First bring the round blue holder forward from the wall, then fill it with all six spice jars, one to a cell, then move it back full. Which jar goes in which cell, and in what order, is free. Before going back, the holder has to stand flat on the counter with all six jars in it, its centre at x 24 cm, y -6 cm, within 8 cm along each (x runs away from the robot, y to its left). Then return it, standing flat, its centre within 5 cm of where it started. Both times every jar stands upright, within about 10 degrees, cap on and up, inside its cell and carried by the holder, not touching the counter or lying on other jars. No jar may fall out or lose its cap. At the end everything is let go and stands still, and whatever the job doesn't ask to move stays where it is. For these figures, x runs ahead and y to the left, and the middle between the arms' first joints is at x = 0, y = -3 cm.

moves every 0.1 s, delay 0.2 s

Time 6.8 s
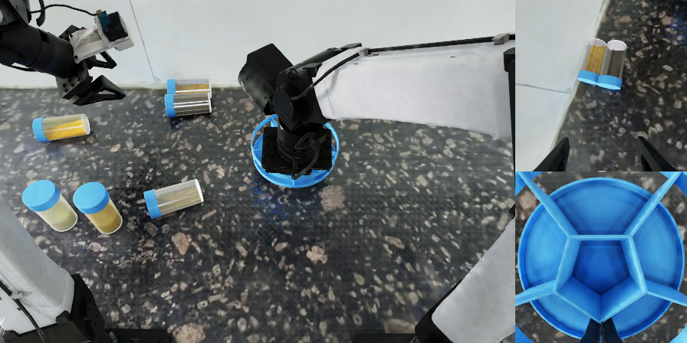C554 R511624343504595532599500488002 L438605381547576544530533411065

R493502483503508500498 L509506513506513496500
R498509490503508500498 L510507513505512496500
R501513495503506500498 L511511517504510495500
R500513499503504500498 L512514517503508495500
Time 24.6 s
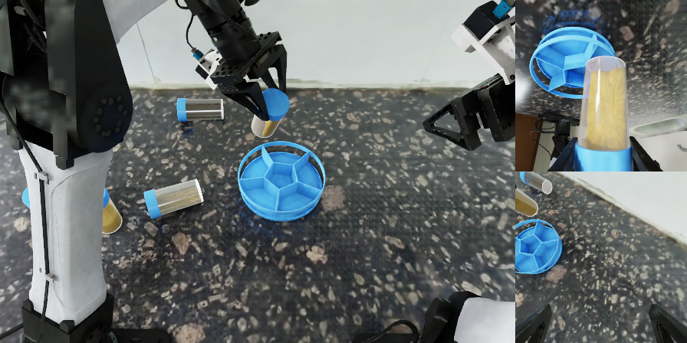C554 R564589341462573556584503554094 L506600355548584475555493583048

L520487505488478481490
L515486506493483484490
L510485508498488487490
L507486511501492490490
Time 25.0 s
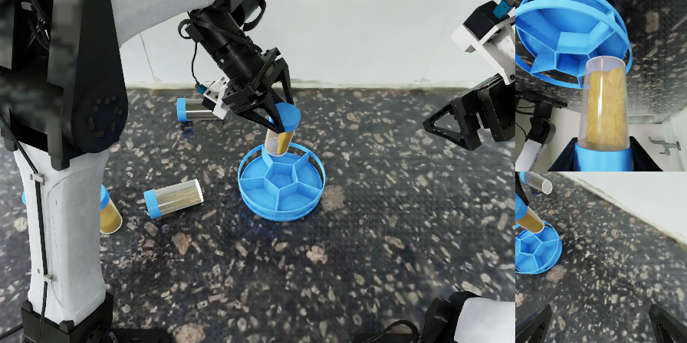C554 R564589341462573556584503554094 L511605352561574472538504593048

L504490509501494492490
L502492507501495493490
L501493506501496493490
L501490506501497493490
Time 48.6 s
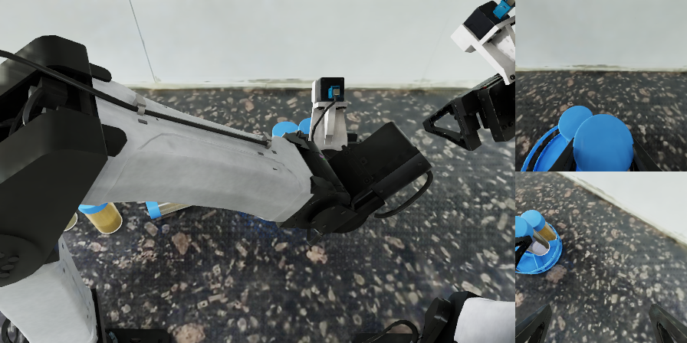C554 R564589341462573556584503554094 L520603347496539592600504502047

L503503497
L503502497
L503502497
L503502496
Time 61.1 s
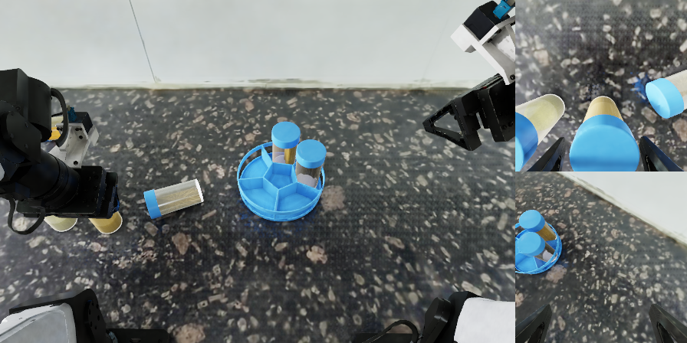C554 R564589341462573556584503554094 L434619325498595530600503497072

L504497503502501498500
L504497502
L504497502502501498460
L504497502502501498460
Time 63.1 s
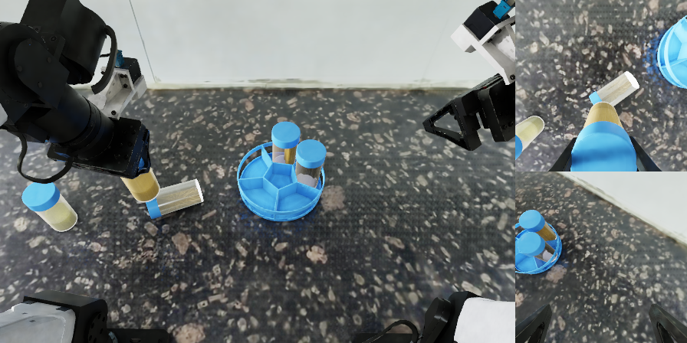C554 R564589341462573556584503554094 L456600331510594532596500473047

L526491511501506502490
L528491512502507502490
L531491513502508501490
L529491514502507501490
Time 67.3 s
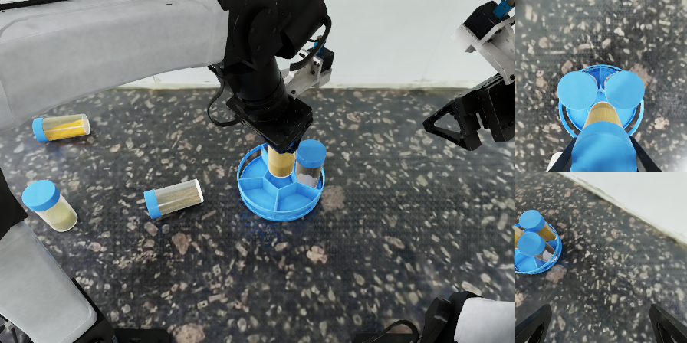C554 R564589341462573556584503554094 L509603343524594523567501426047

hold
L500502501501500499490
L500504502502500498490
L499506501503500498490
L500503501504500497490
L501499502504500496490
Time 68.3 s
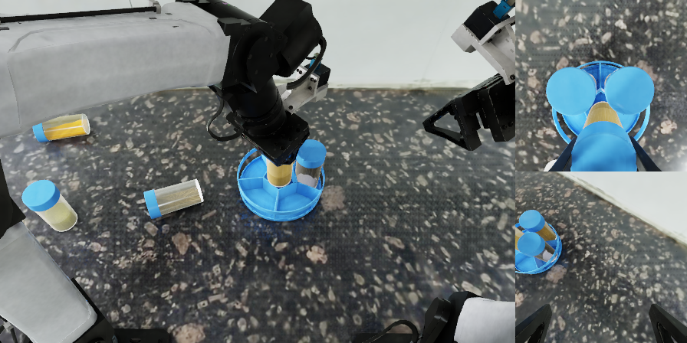C554 R564589341462573556584503554094 L509609343524594523567501426047

L499496501502499498490
L499494501
L499492501
L499492501
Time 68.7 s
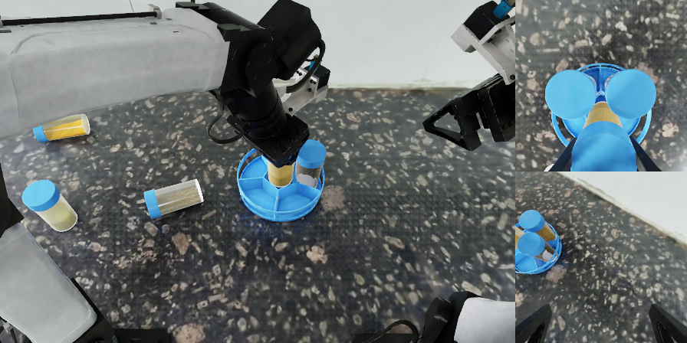C554 R564589341462573556584503554094 L509610343525594524567501426047

L499492501
L500492501
L500492501
L500492501
L499492501
L500492501
L500493501
L500494501
L500494501
L500494501
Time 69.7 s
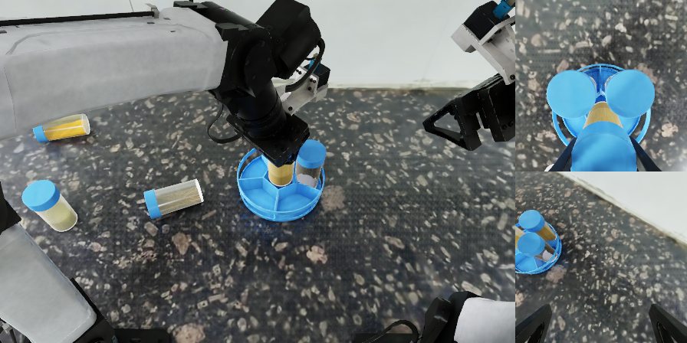C554 R564589341462573556584503554094 L509609343525594525567501426047

L500494501
L500494501
L500494501
L500495500
L500496501
L500498500
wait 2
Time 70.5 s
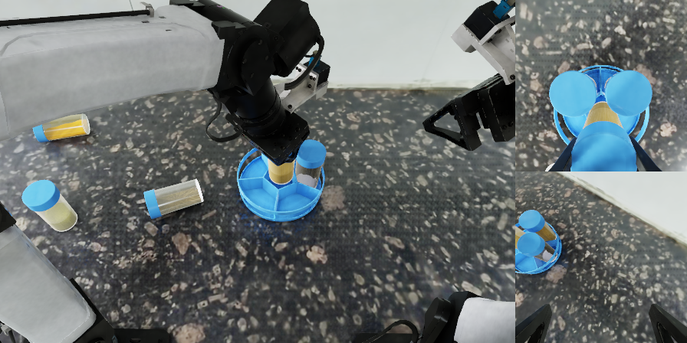C554 R564589341462573556584503554094 L509608343526593525567502426047

L499500501
L498500501500500501490
hold
hold
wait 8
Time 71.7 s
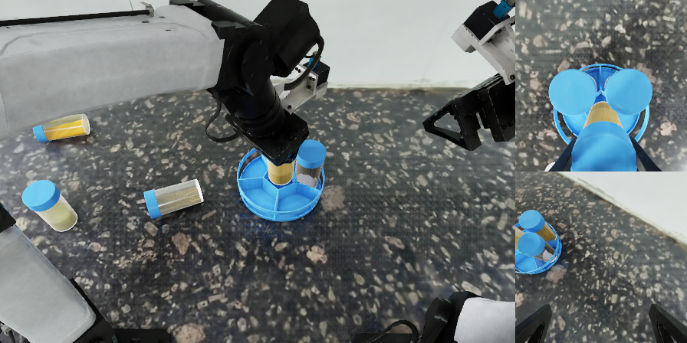C554 R564589341462573556584503554094 L509608343526593525567502426047

L500499502
L501499503
L501499503
L501499502
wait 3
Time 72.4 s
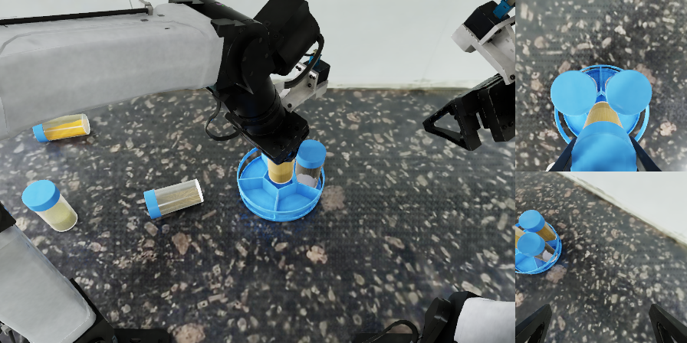C554 R564589341462573556584503554094 L509608343526593525567502425047

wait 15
L499500500
hold
L499502500
L499503500
L499506500
L499508500
L500511499
L499514498
L498515497
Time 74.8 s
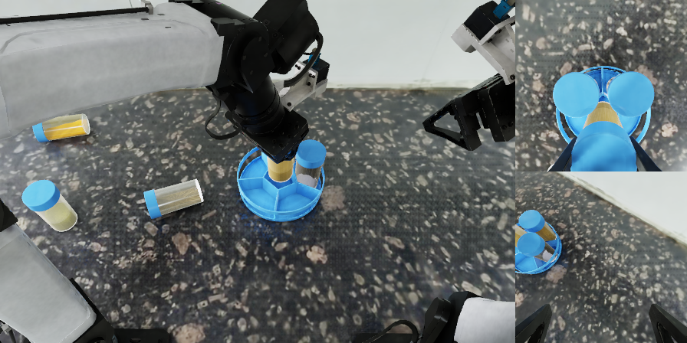C554 R564589341462573556584503554094 L509608344526593526567502426047

L498516497
L499515498
L499515498
L499516498
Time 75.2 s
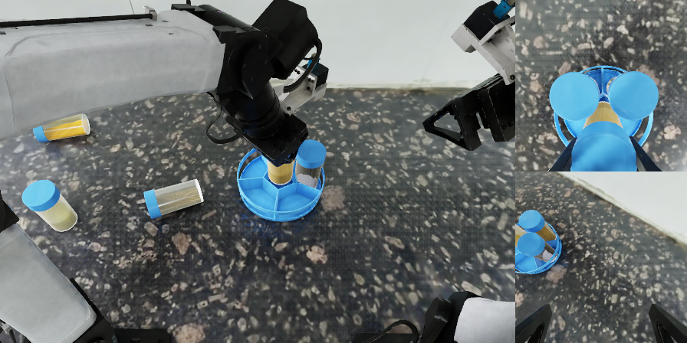C554 R564589341462573556584503554094 L509610344526593526567502426047

L499516497
L498515497
L499514498
L499515498
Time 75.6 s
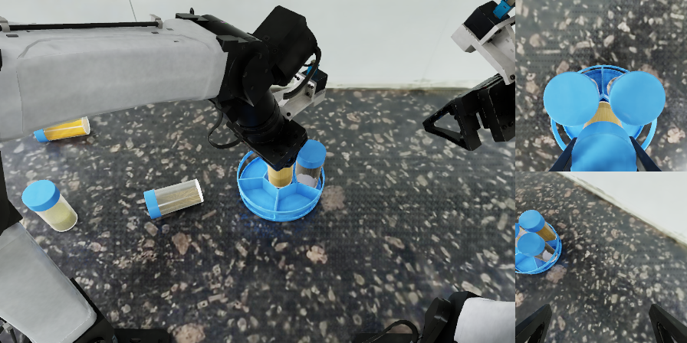C554 R564589341462573556584503554094 L509613344526593526567502426047

L499513498
L498511497
L498508497
L498507497
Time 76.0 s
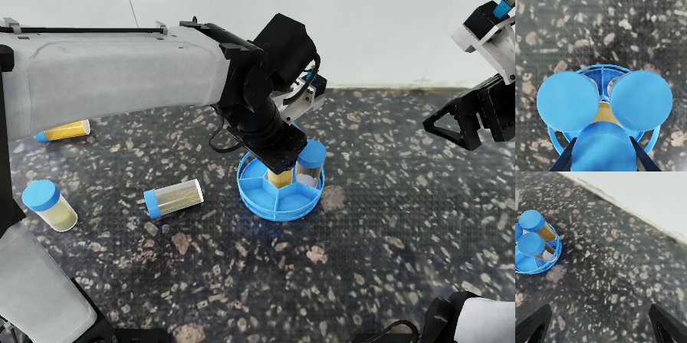C554 R564589341462573556584503554094 L509615344526593526567502426047

L498507497
L498507497
L498506497
L499503498
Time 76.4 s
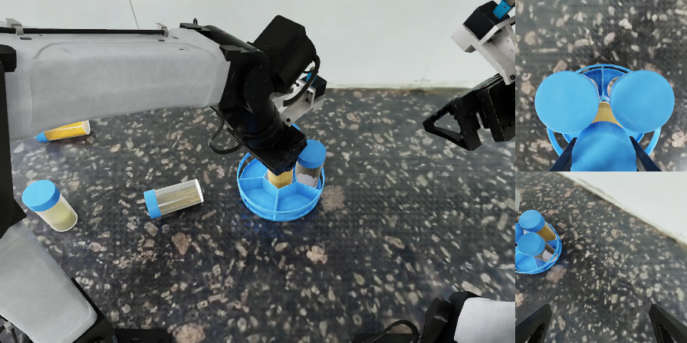C554 R564589341462573556584503554094 L509616344526593526567502426047

hold
hold
hold
hold
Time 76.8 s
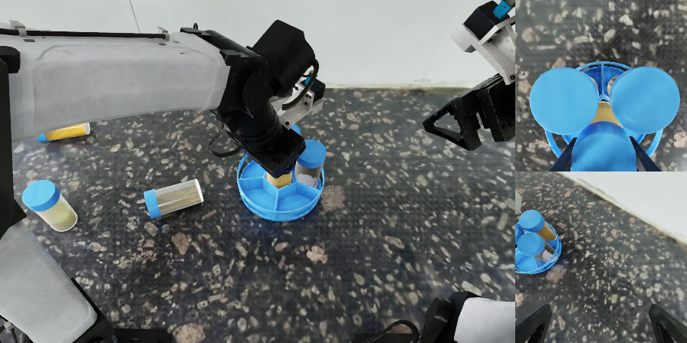C554 R564589341462573556584503554094 L509617343526593525567502426047

hold
L500501499
L500502499
L500502499500500501514
L500501499500500501511
L500501499500500501510
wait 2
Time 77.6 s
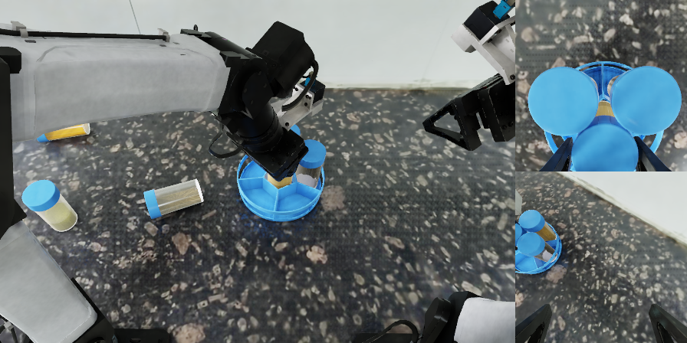C554 R564589341462573556584503554094 L509617343526593526567502426057

hold
L498487498
L497472496
L491459494501501499500
L487448492502501497500
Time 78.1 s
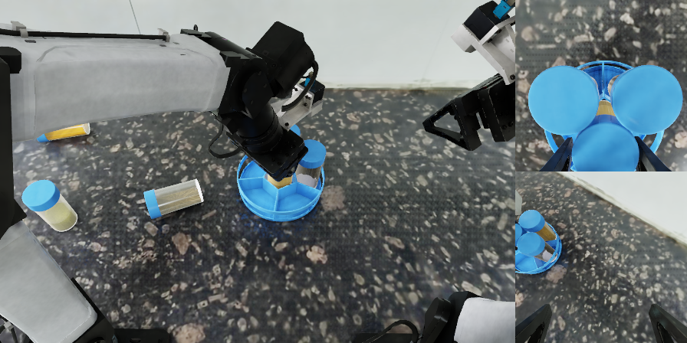C554 R564589341462573556584503554094 L508617343524594524567502426057

L481455489503503497500
L477467488502503497500
L469483485502505497500
L463495481501508496500
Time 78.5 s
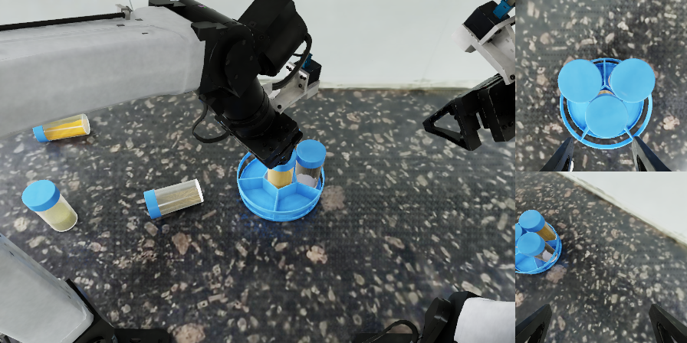C554 R564589341462573556584503554094 L504604342527592529566504425057

L464500480501509496500
L467498482502510494500
L469498483503511493500
L466499482503512492500
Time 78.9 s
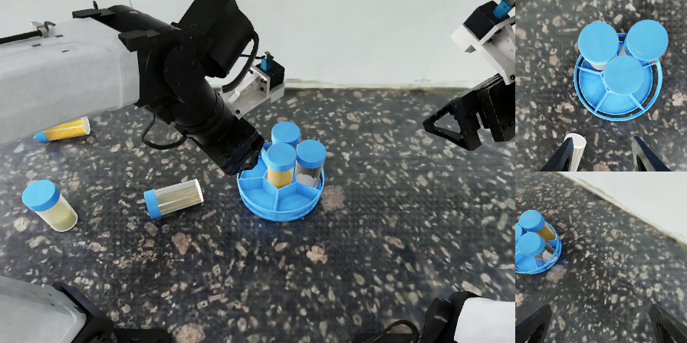C554 R564589341462573556584503554094 L492604337529591528564504423057

L478497486503511493500
L480497486503512493505
L478500483503513493505
L472503481502513493508
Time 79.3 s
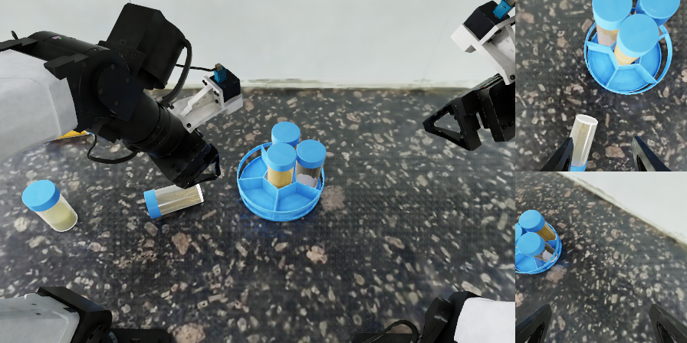C554 R564589341462573556584503554094 L480605334534589529560503420058

L472501480502513493505
L474501479502515492508
L472503476502516491506
L471504474502516491500
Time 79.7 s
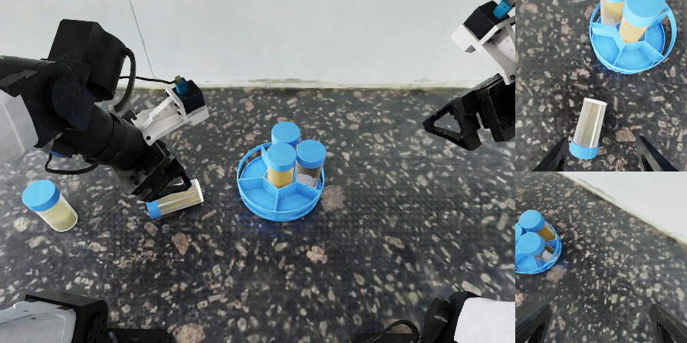C554 R564589341462573556584503554094 L467607331540587530555503417068

L486500478502515492500
L489499479503516491500
L485501479503517490500
L480503480502513490500
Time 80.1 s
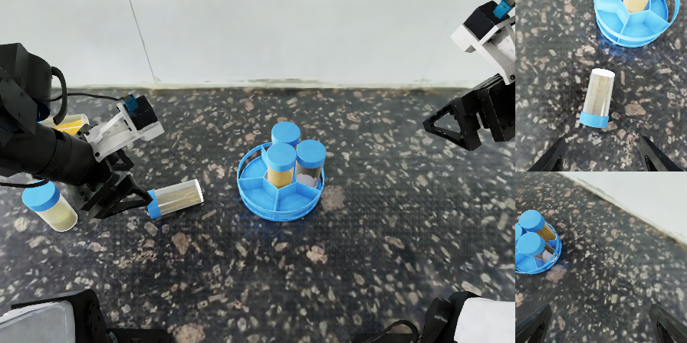C554 R564589341462573556584503554094 L456608327544585529551503414071

L488502483502514490500
L498499488503514491500
L507501499503511492500
L511502507503507493500
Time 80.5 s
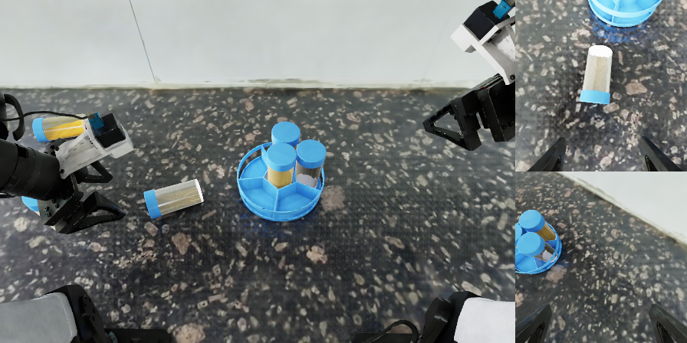C554 R564589341462573556584503554094 L447612323549583525543501410071

L514502512503504493500
L513501511503502494500
L512501509502500494500
L512501507500499494500
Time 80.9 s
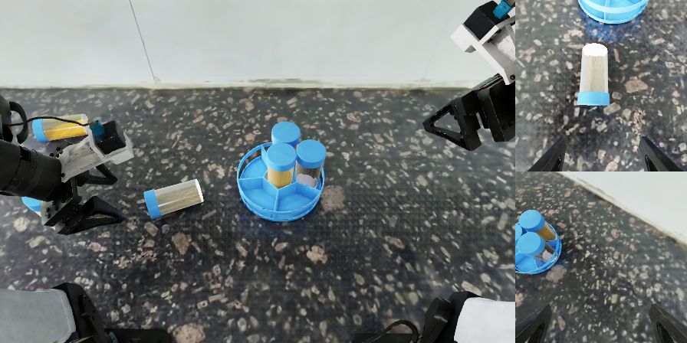C554 R564589341462573556584503554094 L447615325553582522535502406071

L513501507499499493500
L513501506499499493500
L512501506499498493500
L512501505499498493500
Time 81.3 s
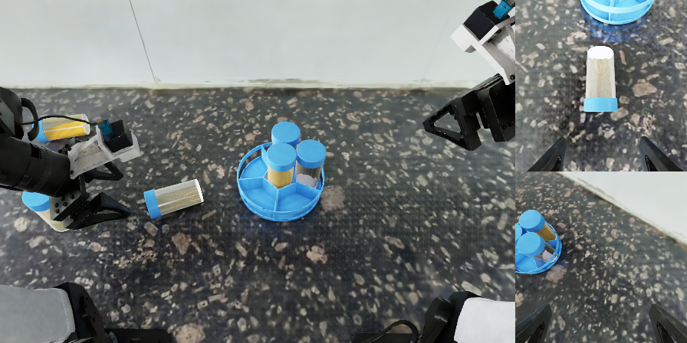C554 R564589341462573556584503554094 L448617328552582523535504406071

L512500504499498493500
L511498501499499493500
L511496500499499493500
L510495498498499493500
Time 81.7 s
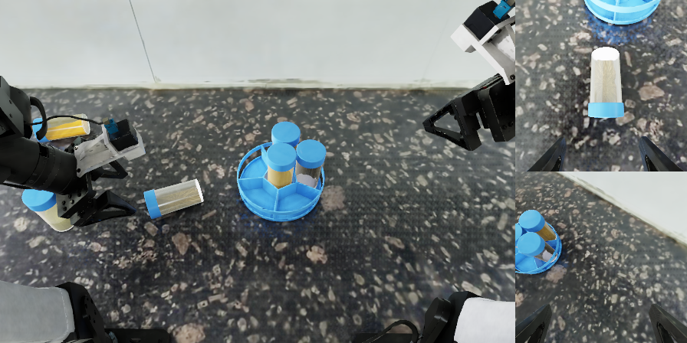C554 R564589341462573556584503554094 L449618330552582523535504406071

L510495498498499493500
L510495497498499493500
L510495497498499493500
L510495497498499493500
L510495497498499493500
L511495497498499493500
L510495497498499493500
L509496497498499494500
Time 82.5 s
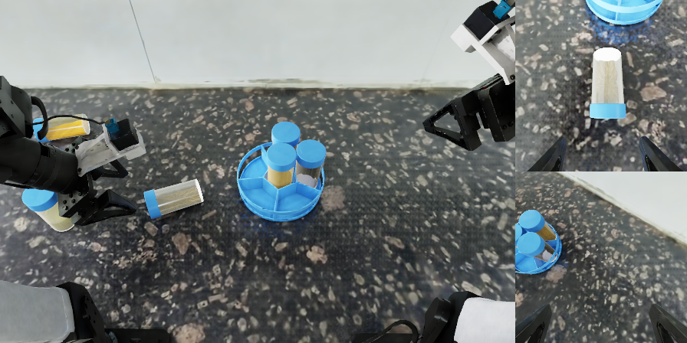C554 R564589341462573556584503554094 L449618330553582524536504407071

L508496497498500495500
L508497497498500495500
L508497496498500495500
L507497497498500495500
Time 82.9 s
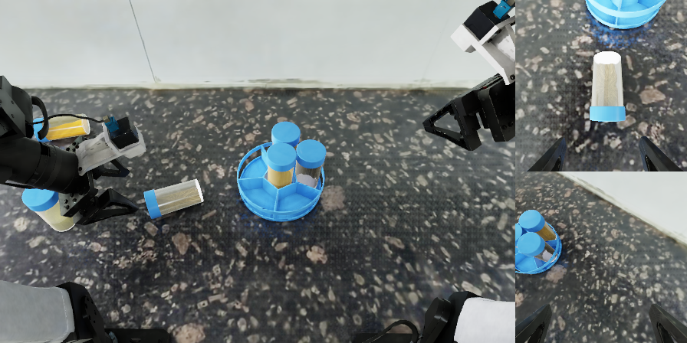C554 R564589341462573556584503554094 L449618330554581524536504407071

L507497497498500495500
L507497496498500496500
L507496497498500496500
L507496497499500496500
L507496497499499496500
L506496497499499496500
L506496497499499496500
L506496497499500496500
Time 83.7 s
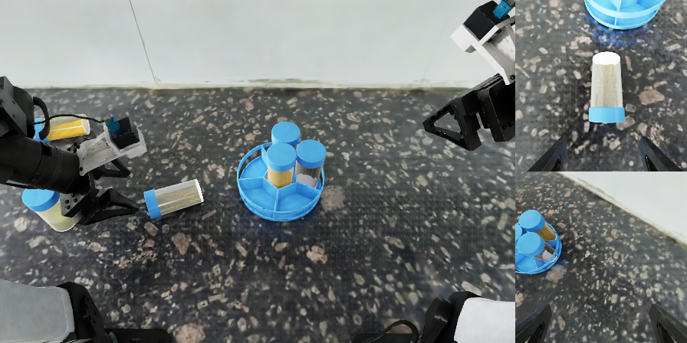C554 R564589341462573556584503554094 L450618330554581523536503407071

L506496497499500496500
L506496497499500496500
L511505498499500496500
L515514500499500496500
L518523502499500497500
L517526506
L516526510
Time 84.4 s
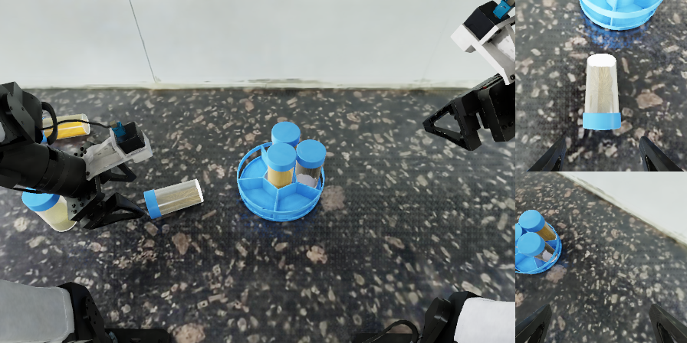C554 R564589341462573556584503554094 L452621329555580522535501406071

L514525512502499498500
L509515512503498499500
L504506510503498499500
L501499508503498499500
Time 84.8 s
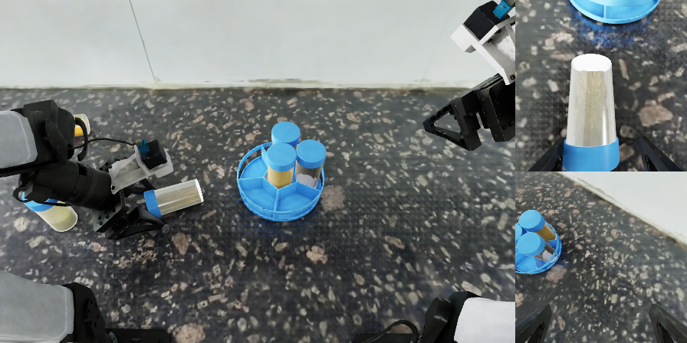C554 R564589341462573556584503554094 L457630329557580519534499406071

L501498505
L501498502
L502498501
L502498501500499498460
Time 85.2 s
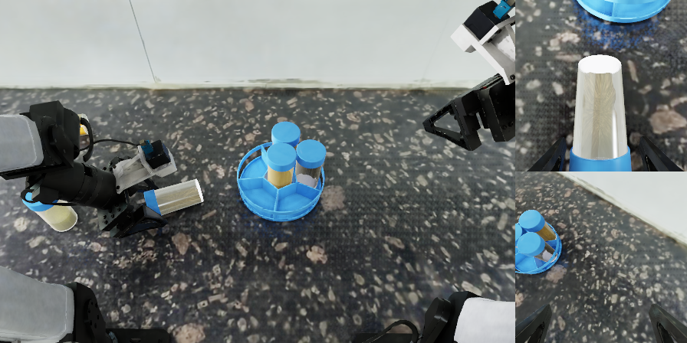C554 R564589341462573556584503554094 L458631331556580522535501406071

L502499501500500498460
L502499501500500498460
L502498500500500498460
L502498500500500499460
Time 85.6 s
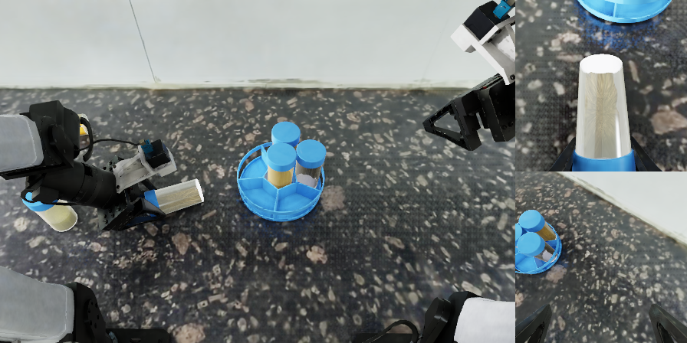C554 R564589341462573556584503554094 L458631332556580522535501406047

L502498500500500499460
L499485499
L497471498
L500457499499495501490
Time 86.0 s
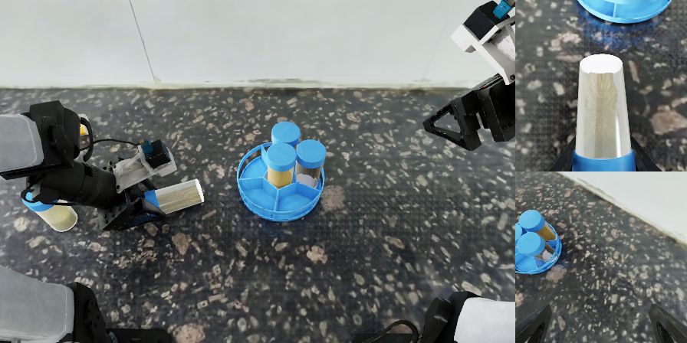C554 R564589341462573556584503554094 L458631332556580522535501406047

L503448502499491503490
L508458499496484505490
L510470496491479507490
L509481496488474508490
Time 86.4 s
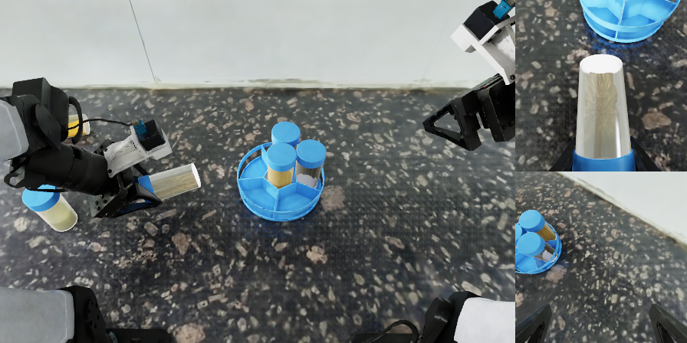C554 R564589341462573556584503554094 L459618333553580527539505408047

L506482500488470509490
L504480505489468509490
L502478507491467509490
L502478508491467509490
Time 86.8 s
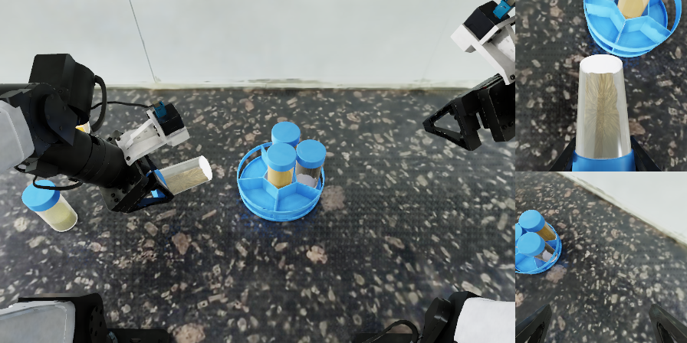C554 R564589341462573556584503554094 L465614330542587525556497417047

L502479507491467509490
L502481507491467509490
L502483506490467508490
L502486506489468508490
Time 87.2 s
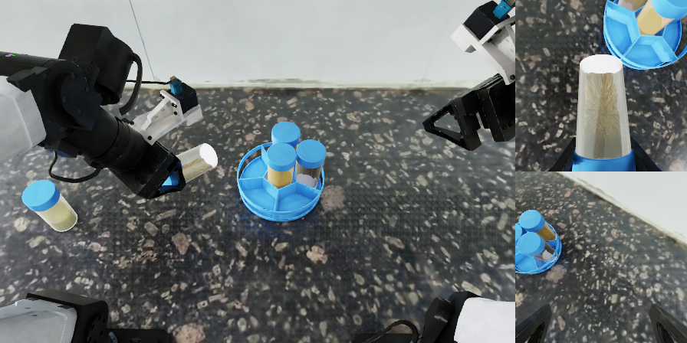C554 R564589341462573556584503554094 L468608331529592525575495434047

L502486506490468507490
L503487506490469506490
L504487504490470506490
L505488504490470505490
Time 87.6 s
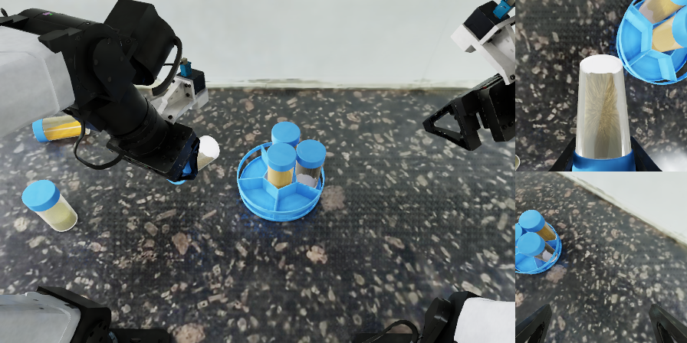C554 R564589341462573556584503554094 L472606332517597519590493456047

L506489504490471504490
L506491503489471503490
L506491503489472503490
L508491503489472502490
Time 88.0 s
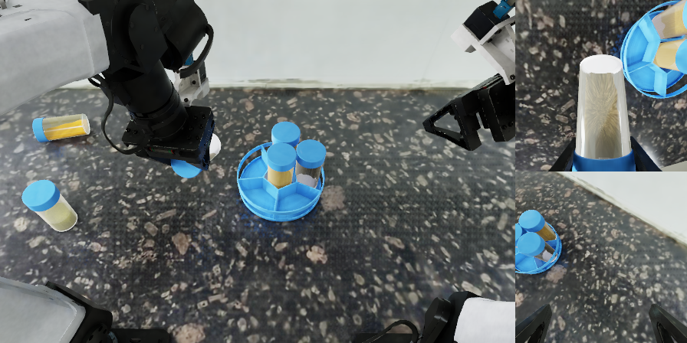C554 R564589341462573556584503554094 L475604334512599511597491478047

L509491502489473501490
L510492501489473499490
L511492500488474498490
L512492500487475498490
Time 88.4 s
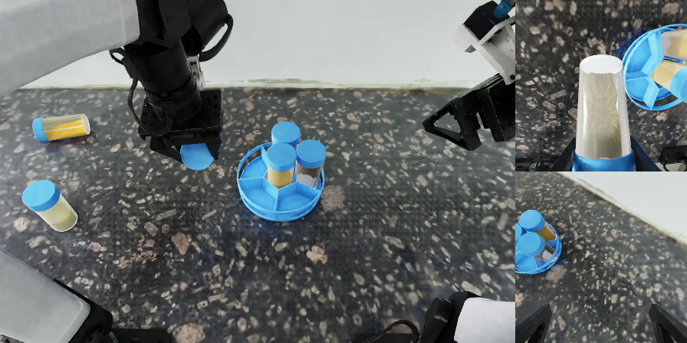C554 R564589341462573556584503554094 L478603336510600501599490507047

L512492502487475497490
L512492503487475497490
L511492503486476496490
L510492504485476495490
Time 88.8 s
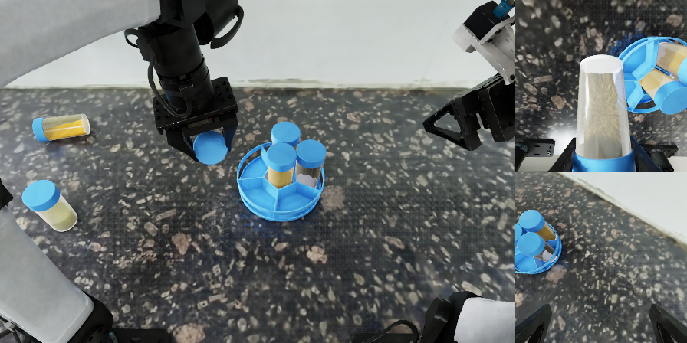C554 R564589341462573556584503554094 L483602337514599492595489530047

L509492505484476495490
L508493505484476494490
L509493506483477494490
L509493507483478493490
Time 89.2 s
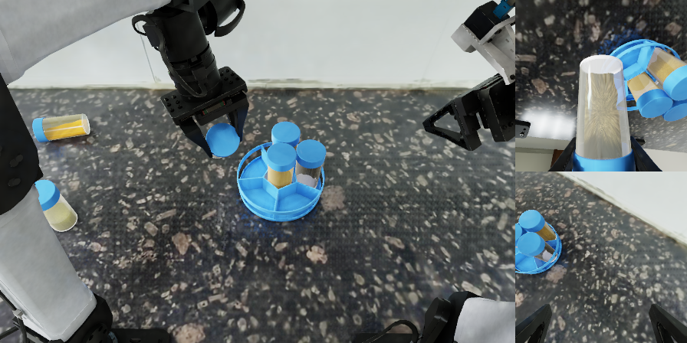C554 R564589341462573556584503554094 L487601339523596482585489552047

L510492508483478492490
L510492507483479491490
L510492507483479490490
L511491508483479489490
